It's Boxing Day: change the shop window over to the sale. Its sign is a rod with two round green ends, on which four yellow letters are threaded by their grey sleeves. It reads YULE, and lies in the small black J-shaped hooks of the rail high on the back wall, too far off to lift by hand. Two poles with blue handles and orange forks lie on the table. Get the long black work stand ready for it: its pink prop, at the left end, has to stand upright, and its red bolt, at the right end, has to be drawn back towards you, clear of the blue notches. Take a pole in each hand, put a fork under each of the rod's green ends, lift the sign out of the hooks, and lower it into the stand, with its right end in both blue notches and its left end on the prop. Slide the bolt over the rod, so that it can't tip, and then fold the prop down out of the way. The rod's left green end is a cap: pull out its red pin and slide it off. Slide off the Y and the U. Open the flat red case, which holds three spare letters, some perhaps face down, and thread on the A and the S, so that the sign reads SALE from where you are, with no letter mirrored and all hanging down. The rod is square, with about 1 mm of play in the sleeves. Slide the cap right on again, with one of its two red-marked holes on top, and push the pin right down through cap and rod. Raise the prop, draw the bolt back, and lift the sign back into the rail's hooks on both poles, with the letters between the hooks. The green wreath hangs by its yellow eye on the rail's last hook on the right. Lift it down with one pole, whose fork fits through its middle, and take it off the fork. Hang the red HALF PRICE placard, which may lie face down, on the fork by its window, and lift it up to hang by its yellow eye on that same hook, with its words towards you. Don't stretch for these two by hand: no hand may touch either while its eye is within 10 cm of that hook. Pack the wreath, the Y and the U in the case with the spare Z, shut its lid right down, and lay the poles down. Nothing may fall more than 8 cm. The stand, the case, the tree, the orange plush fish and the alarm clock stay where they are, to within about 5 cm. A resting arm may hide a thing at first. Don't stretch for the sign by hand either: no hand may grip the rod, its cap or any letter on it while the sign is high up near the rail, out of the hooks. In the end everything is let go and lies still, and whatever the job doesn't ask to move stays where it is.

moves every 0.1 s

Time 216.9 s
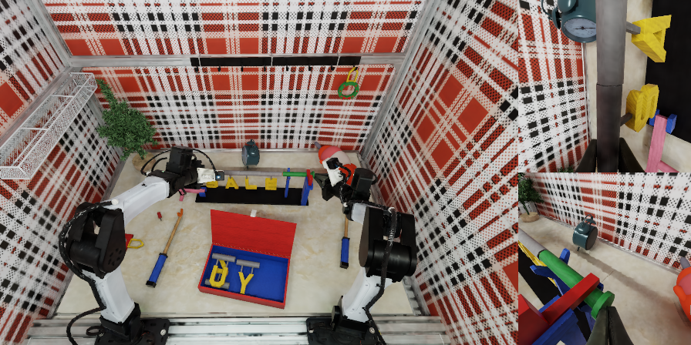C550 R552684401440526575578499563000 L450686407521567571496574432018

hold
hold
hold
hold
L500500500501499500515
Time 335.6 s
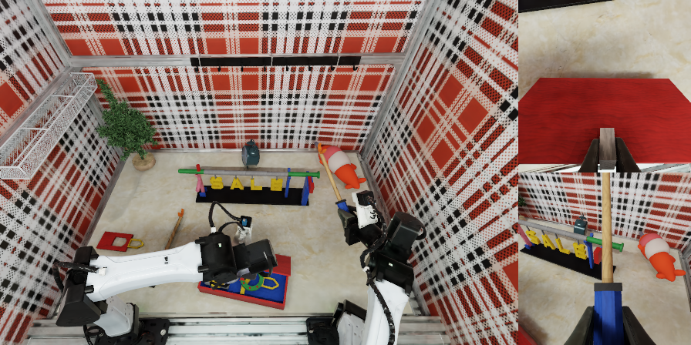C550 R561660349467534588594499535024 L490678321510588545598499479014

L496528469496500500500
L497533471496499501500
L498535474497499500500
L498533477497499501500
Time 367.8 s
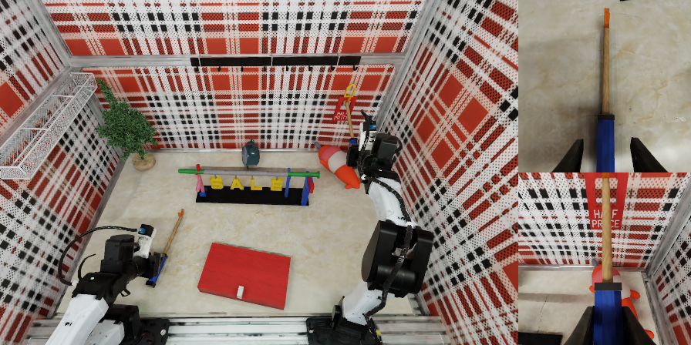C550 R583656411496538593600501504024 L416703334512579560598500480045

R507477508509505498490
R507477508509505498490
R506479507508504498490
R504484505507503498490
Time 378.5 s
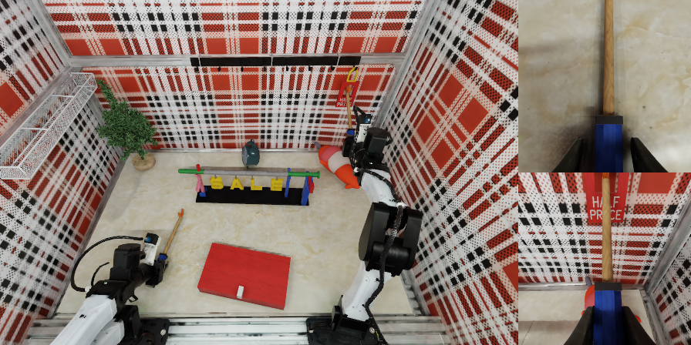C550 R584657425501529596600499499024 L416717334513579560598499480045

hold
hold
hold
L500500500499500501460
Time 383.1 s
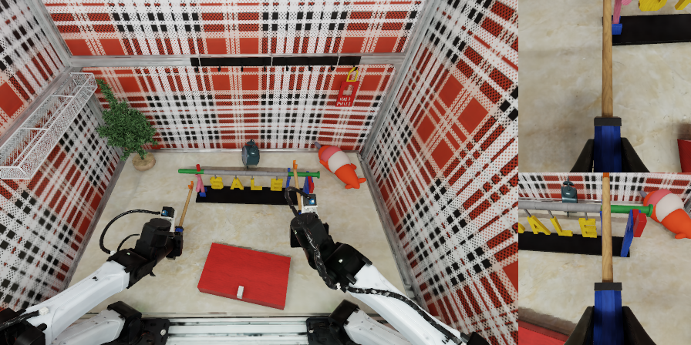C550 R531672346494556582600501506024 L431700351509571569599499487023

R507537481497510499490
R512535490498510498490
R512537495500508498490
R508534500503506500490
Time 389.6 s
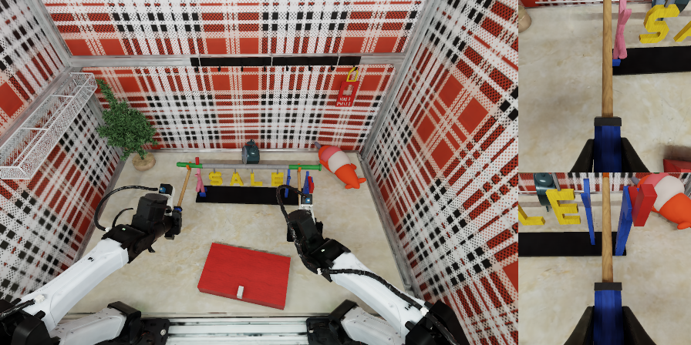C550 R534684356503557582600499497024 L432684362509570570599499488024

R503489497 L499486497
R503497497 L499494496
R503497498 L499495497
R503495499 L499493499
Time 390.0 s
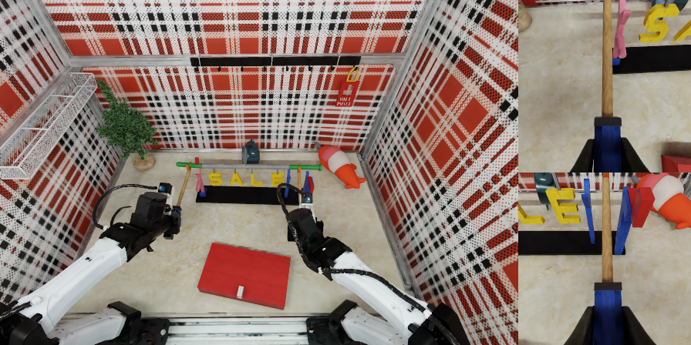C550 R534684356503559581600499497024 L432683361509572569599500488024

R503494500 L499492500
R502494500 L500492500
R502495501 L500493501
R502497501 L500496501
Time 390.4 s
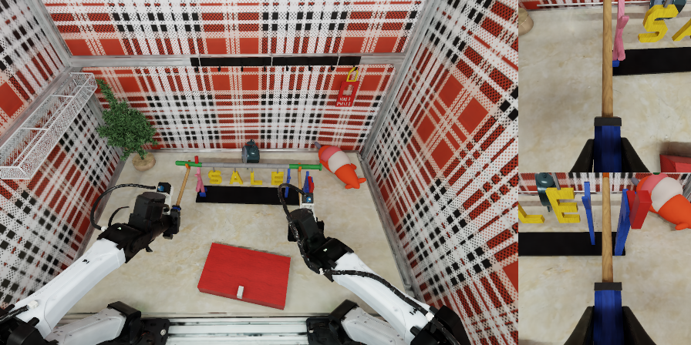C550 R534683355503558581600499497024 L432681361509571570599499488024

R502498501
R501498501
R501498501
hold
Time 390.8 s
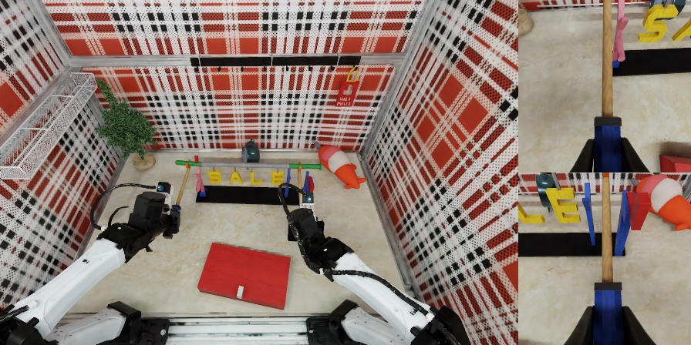C550 R534683356503558582600499497024 L432681361509571570599499488024

hold
hold
R501487501 L501487500502500500490
R502474501502500500490 L503474500
R502460505503500500490 L501460503504500500490
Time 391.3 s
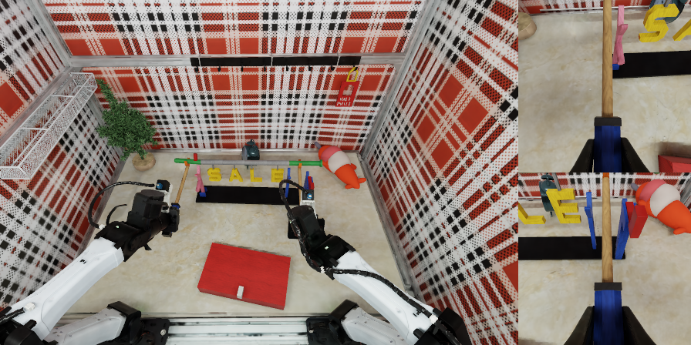C550 R534677356502556583600501497024 L432677362509569572599499488024

R503456507504499499490 L499453506504499500490
R504459518503499498490 L499457515504499501490
R504465527503499497490 L498463523503499502490
R502471537503498497490 L497470533503499502490
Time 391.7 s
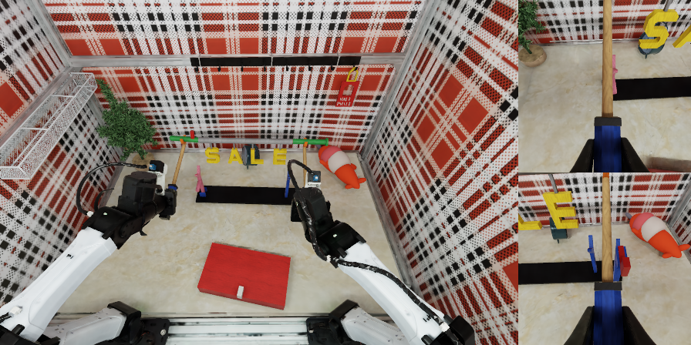C550 R535662362503550587600502495024 L433660366510562577599498488024

R498474542503496497490 L495475538503499503490
R495471545505495498490 L495473539504499502490
R493464547507494500490 L498468540505500502490
R493458545509494501490 L499463537506500501490
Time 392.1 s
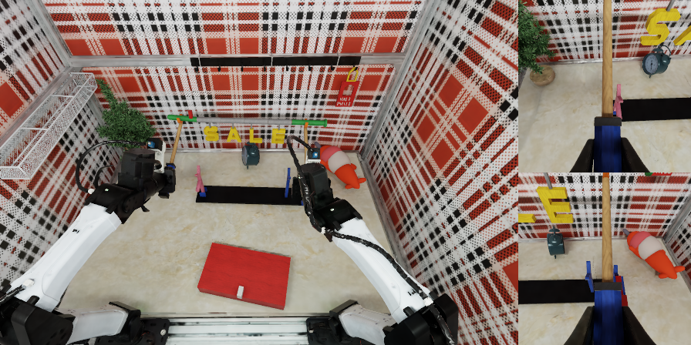C550 R537651376505546589600498495024 L432648380507557582600501491024

R493455543509494501490 L499461534506500501490
R492454538509494501490 L499461529506500501490
R492454535508494501490 L498462525505500501490
R492457533507494501490 L498464524504499501490
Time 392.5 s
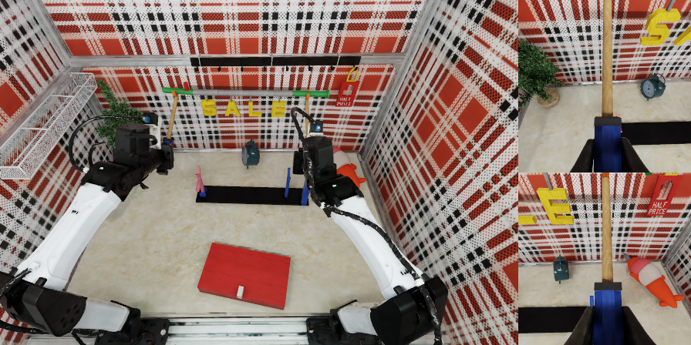C550 R536637387504538592600499496024 L432633389506550586600501493024

R493460532506493500490 L498467524503499501490
R493475534504494499490 L498478529502499502490
R493488535502494499490 L497490531501500502490
R492501528499494499490 L497503525
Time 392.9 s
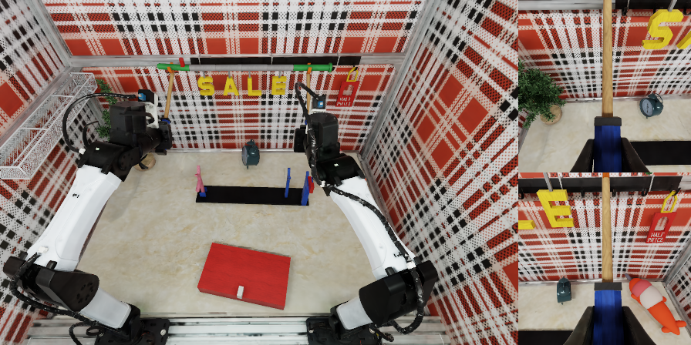C550 R536622396502530596600500498024 L432620397505543590600500494024

R492507527499495499490 L498510524498500502490
R493507524500495500490 L499509522
R494504524501495500490 L500506523
R494502520501495501490 L500505519
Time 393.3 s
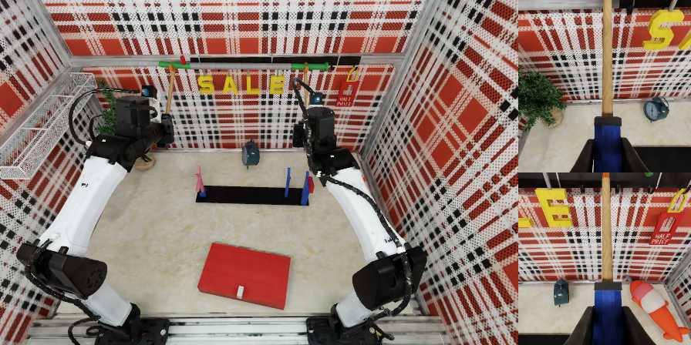C550 R536625403502532595600498499024 L431621403503544590600502495024

R493500519502496501490 L500505517500502501490
R494499517503496501490 L500505515
R494499517503496501490 L501505515
R495500517503496501490 L502506516
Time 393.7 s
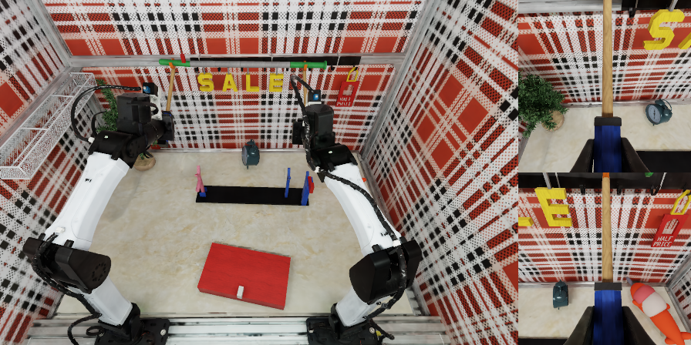C550 R536625406502531595600498499024 L431621406503544590600503496024

R494499518503496502490 L502506516
R494499518503496502490 L502506516501502500490
R494498515503496502490 L501506512
R494499512503496502490 L501505510
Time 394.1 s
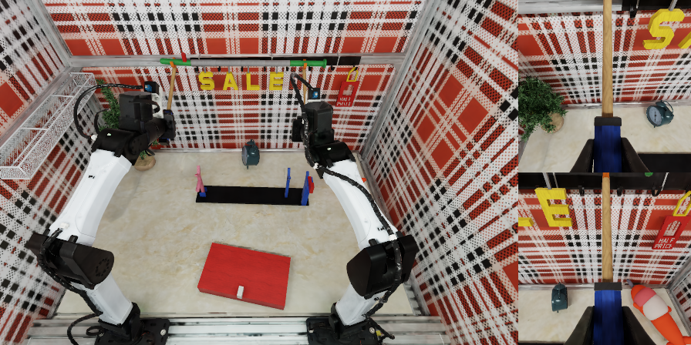C550 R536625409502531595600498499024 L431622408503544590600503496024

R494499509503496501490 L501505509
R494498509503496501490 L502505509
R494499509503496501490 L502505509
R494499509503496502490 L502505509
R495499507502497501490 L502505508
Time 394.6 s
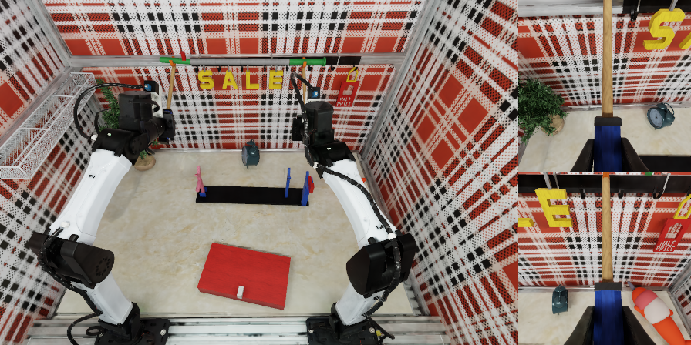C550 R536624410500530596600499500024 L431621410502543590600503496024

R496500505501497501490 L502506505
R496500502 L503505502
R497499501 L503503500
R497499500 L503502499
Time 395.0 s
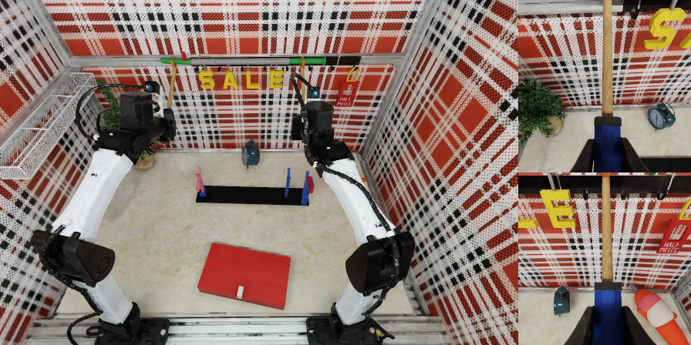C550 R535625411499529596600499502024 L431623411503543590600503495024

R498499499 L502501499
hold
hold
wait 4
R500501506 L499500506499501499490
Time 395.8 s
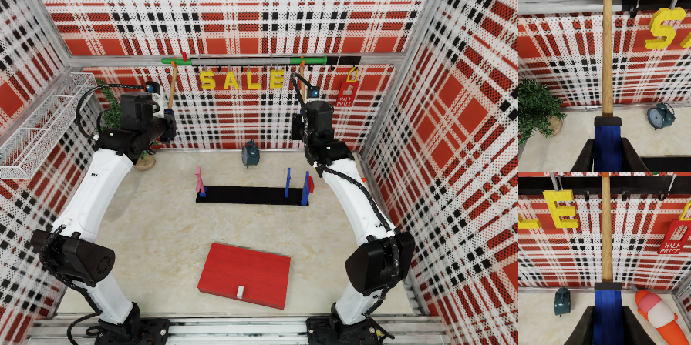C550 R535624411498529596600499502024 L431623411504543590600503494024

R499501513 L497501512
R498503518 L496500518
R499507520 L495500519499500499490
R500509519 L495499517
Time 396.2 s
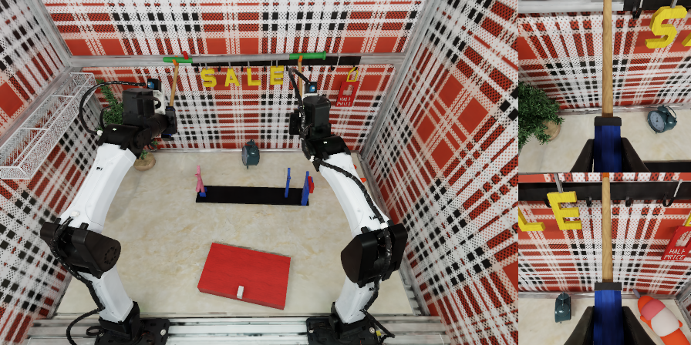C550 R534624417498527596600500503024 L431624417505544590600502494024

R502507518 L497498516
R502506517 L497498516
R503506517 L497498516
R502508511497500499490 L497499510
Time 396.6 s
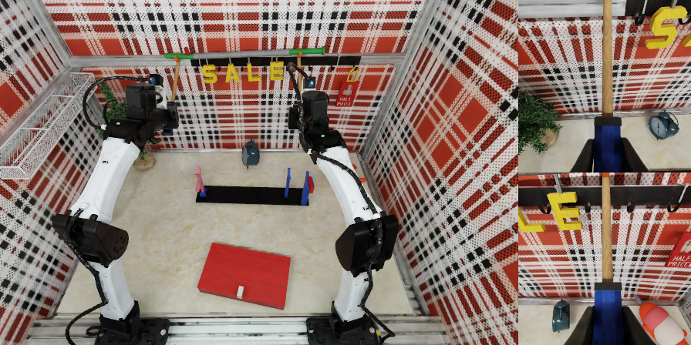C550 R534623422498526597600500502024 L431624422505543590600501493024

R502510505496500498490 L496500504
R502511500496500498490 L496500499
R502509499497500499490 L496498499
R502515500497500499490 L497504500
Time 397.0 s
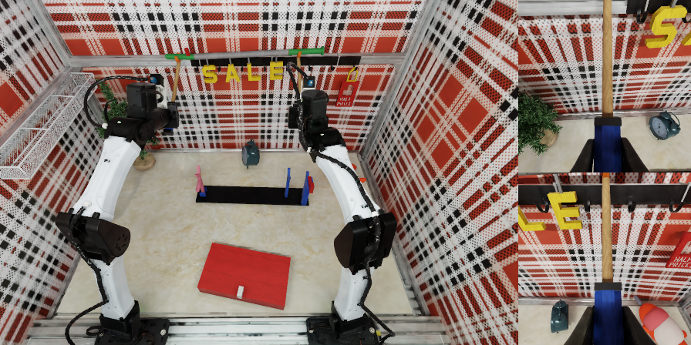C550 R534624424498527596600499503024 L430624423505544590600501493024

R502522501497500499490 L497511500
R502527501497500499490 L497517501
R502528500 L497514499
R502518499 L497499497504500499490
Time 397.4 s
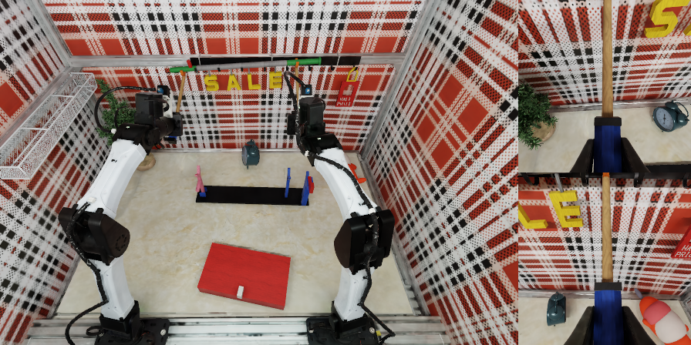C550 R534632425498531595600498503024 L431636425505550587600502493024

R503510499 L496488496507499498490
R503513498500501501490 L495489495506499498490
R503516498 L495496496504498499490
R503522498 L495504497503498499490
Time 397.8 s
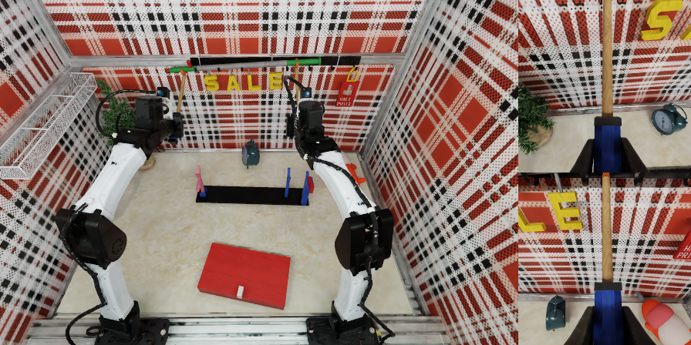C550 R533634426498527596600499503024 L431637425507546588600501492024

R503527498 L494509498
R504531497496501500490 L494509497
R504530496496501499490 L494504497503498499490
R504527495496501499490 L494498496504498499490
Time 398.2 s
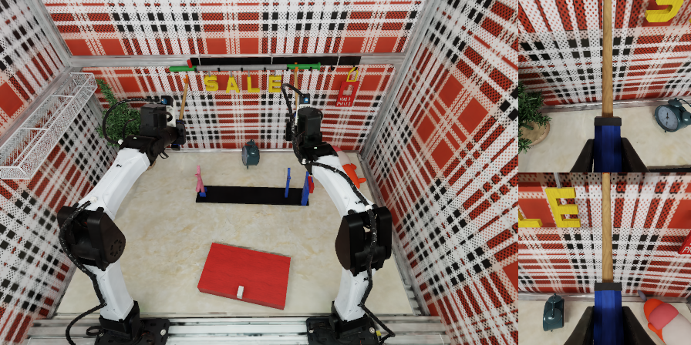C550 R533639426498527596600499503024 L431644425506548588600502492024

R504520495496501500490 L494492495504498499490
R504514495 L494491495503498499490
R504511495 L494492495503498499490
R505515495 L494496495502498499490
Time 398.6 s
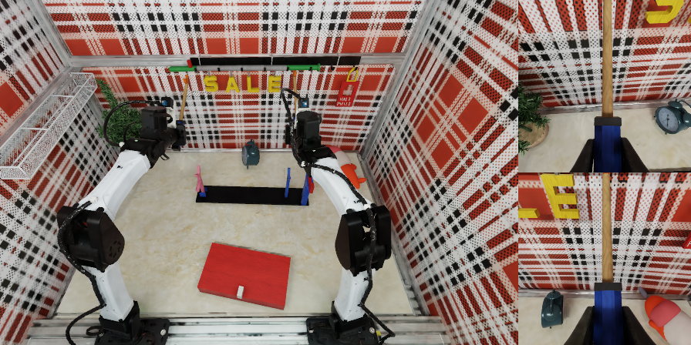C550 R533643426497528596600499503024 L431645425507546589600501492024

R505517494 L494500494
R505514494 L494499495
R505510494 L494496494
R505506494 L494492494502498499490
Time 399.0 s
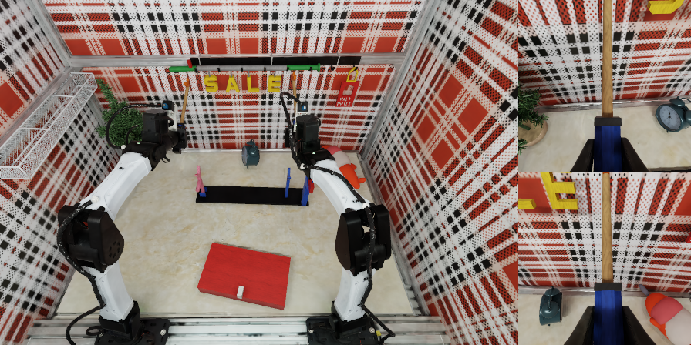C550 R533646426497529596600498503024 L431648425507546588600501492024

R505505494 L494490494502498499490
R505505494 L493489494
R505506494 L493490494
R505504494 L493491494
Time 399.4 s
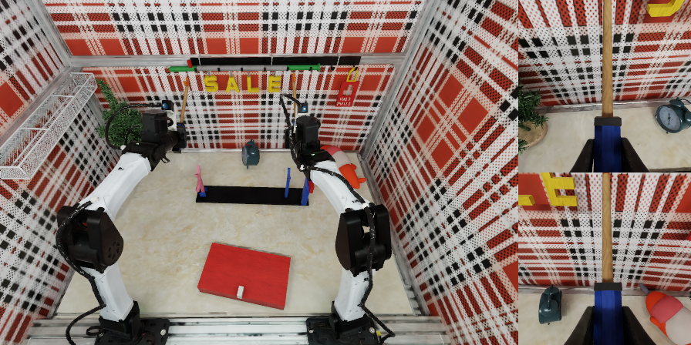C550 R533648426497530595600498503024 L431647425507545589600501492024

R504500495 L494492495
R504497496 L496495497
R503498498 L498501499
R502502499 L499505500
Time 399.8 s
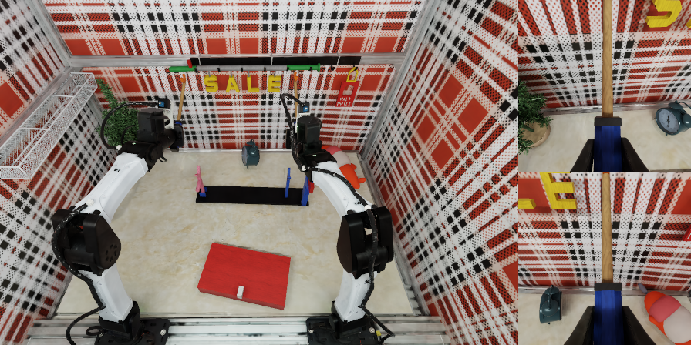C550 R534646425497529596600499503024 L430644424506544590600501492024

R501505500 L500505500
R500505500 L500505500
R500505500 L500505500
R500504500 L500505500
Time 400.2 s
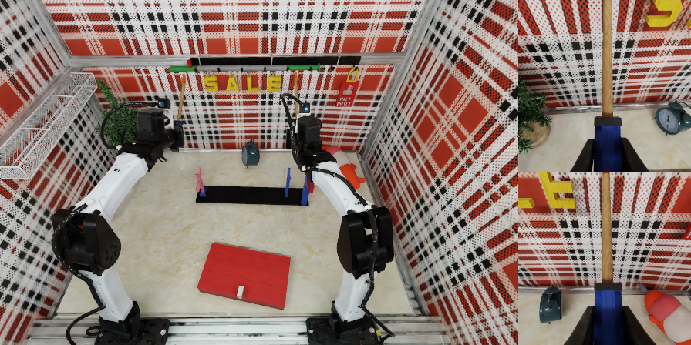C550 R534646425498529596600499503024 L430644424506544590600501493024

R500504501 L500504500
R500503501 L500504500
R500502501 L500503501
R500502501 L500503501
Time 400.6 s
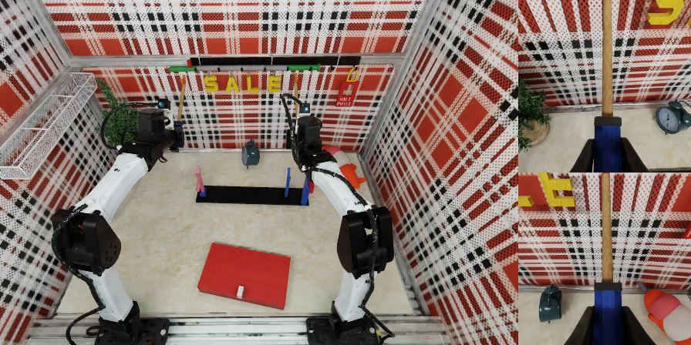C550 R534647424498530595600499503024 L430645424506544589600500493024

L500502501
L500502501
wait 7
R498503488 L503503488
R497505476 L505505476
R497505462 L505503463
R497492455504499501490 L504487457504501499490
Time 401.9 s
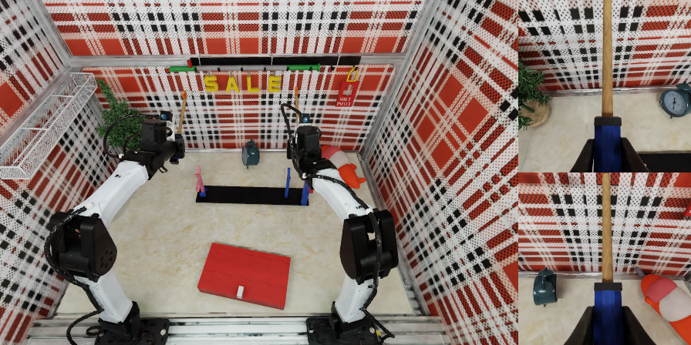C550 R535656417500537593600497502024 L429655416504552585600502494024

R496480453507499502490 L505474456509501499490
R496477453509499502490 L504473456510501498490
R497483455508499502490 L504480458508501498490
R498491456506500502490 L504488459506501498490
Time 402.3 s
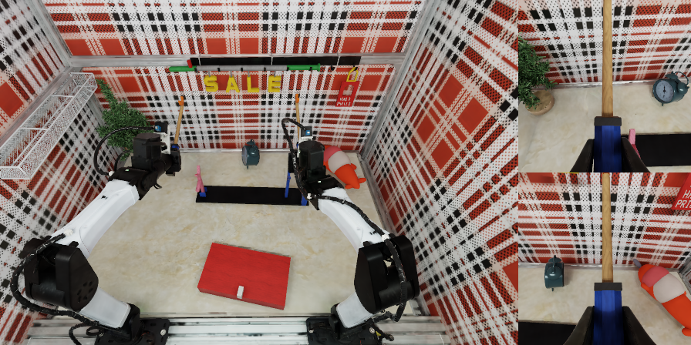C550 R535654402498534594600497503024 L430653402505549587600502493024

R499495456504500502490 L503492459505500499490
R501497456504501502490 L502494457504500499490
R505501458502502502490 L501496458503500499490
R510506459501503503490 L499499459502501499490
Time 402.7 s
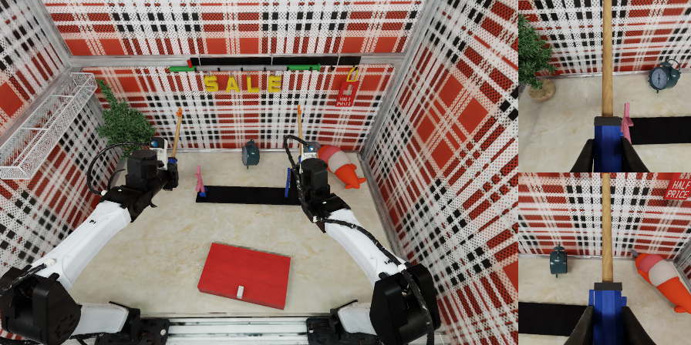C550 R536656388499534594600497502024 L430654388506549587600502492024

R513511461499503502490 L498505459500501499490
R518519465496504502490 L495513461498501500490
R521524469494504502490 L493518462496501500490
R525528472492505502490 L492522464494501501490
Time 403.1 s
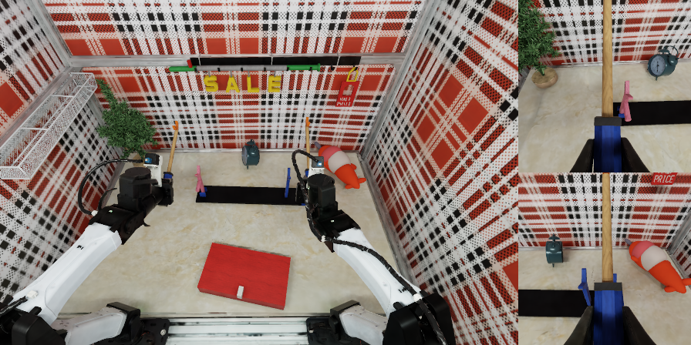C550 R541661378502537593600499499024 L427660376506551586600502492024

R519522480494504501490 L495515475495502500490
R520523481493504501490 L496517475494503500490
R520524480493503502490 L496520473494504500490
R526531476491504502490 L494528467492504500490
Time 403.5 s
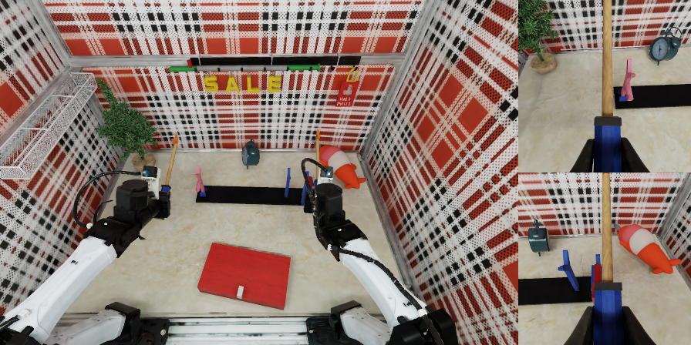C550 R549668372507543590600499492024 L425666368507556583600502491024

R517523481493502502490 L495520475494503500490
R515523482493502502490 L496520476493504501490
R516526481493502502490 L496522474493505501490
R523532476491503502490 L493528468491505501490
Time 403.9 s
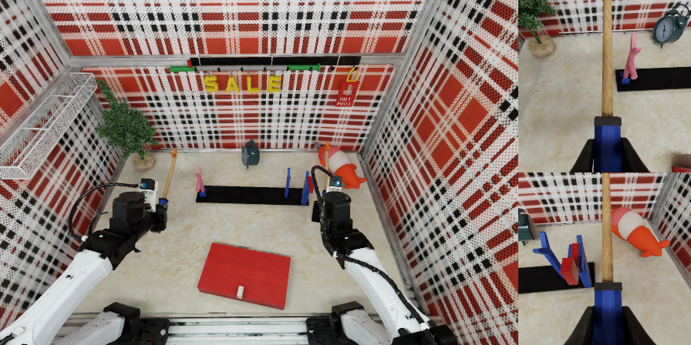C550 R554674368510548587599499488024 L423672362507560579599501490024

R516524481493502502490 L495521475493505501490
R515524482493501502490 L496521475493505501490
R516526481492501502490 L497524473492506501490
R523532476490502502490 L495531466491506502490
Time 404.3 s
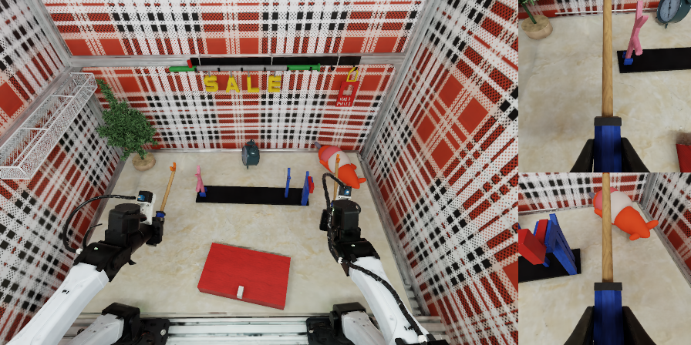C550 R563682361515555582598501481024 L420681353508567574599501488024

R514525481492500501490 L497522474493505501490
R512525481492499501490 L497523474492506501490
R514527481492499501490 L496524473492506501490
R521532477491501501490 L495531466490506501490
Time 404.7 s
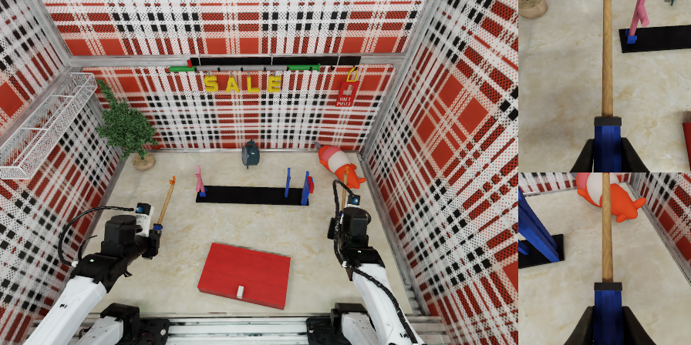C550 R570689356519561577597500476024 L418688345509571570599501486024

R513525481492499501490 L498524473492506501490
R509527484493498501490 L500526475492506501490
R509530485494497501490 L499529477493506501490
R512535483494499501490 L498535476492506501490
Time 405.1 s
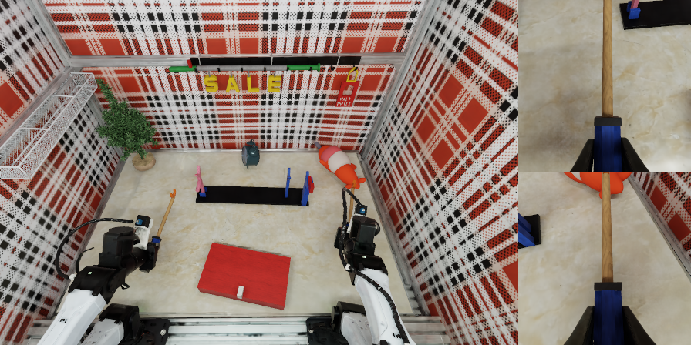C550 R577699349521567571596499472024 L416696338509575565599502484024

R507536489496498501490 L499538481494505500490
R500532498499496500490 L503534489497505500490
R497528503501495500490 L505529495499505499490
R497517505503496500490 L505515501502505499490
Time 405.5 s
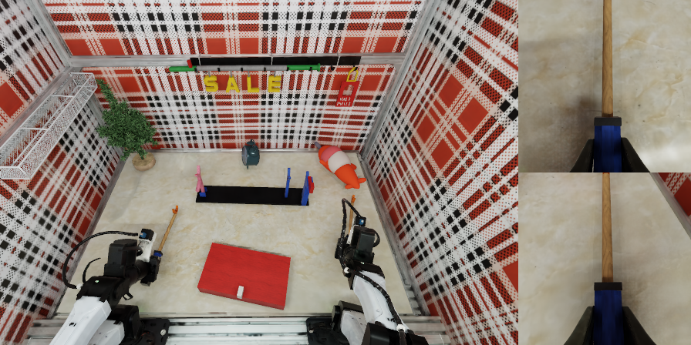C550 R578711346520573566596499472024 L415709333509580559599501483024

R498510508505497499490 L505509505504504499490
R499507508506497499490 L505507506504504499490
R498510506504497500490 L504510504502503499490
R498510504503497500490 L504509503501503499490
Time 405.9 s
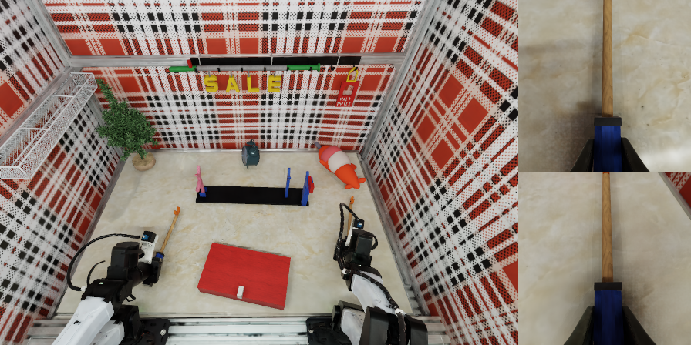C550 R578715346520571567596499472024 L415713334510579560598501483024

R498505505504497500490 L504504503502503499490
R498504504504497499490 L504504503502503499490
R497505503503497500490 L504504502502503499490
R497507502502497500490 L504507502501503499490
